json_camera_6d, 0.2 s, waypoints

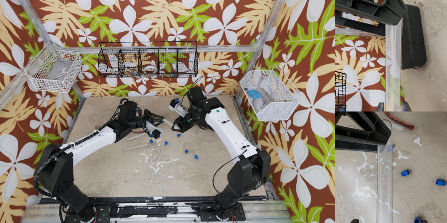R 46 69 779, -53 38 76, 63 -42 65, 53. L -30 41 811, 86 -7 51, -24 82 51, 13. Camera 874, -1 -65 -76
{"right": {"position": [0.046, 0.069, 0.779], "rotation": [-0.565, -0.825, 0.017, 0.631, -0.418, 0.653], "gripper": 0.053}, "left": {"position": [-0.030, 0.041, 0.811], "rotation": [0.459, 0.561, -0.689, -0.238, 0.825, 0.513], "gripper": 0.013}}

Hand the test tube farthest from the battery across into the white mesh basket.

{"right": {"position": [0.043, 0.071, 0.769], "rotation": [-0.563, -0.826, 0.013, 0.625, -0.416, 0.660], "gripper": 0.054}, "left": {"position": [-0.027, 0.033, 0.798], "rotation": [0.444, 0.575, -0.687, -0.215, 0.813, 0.542], "gripper": 0.000}}
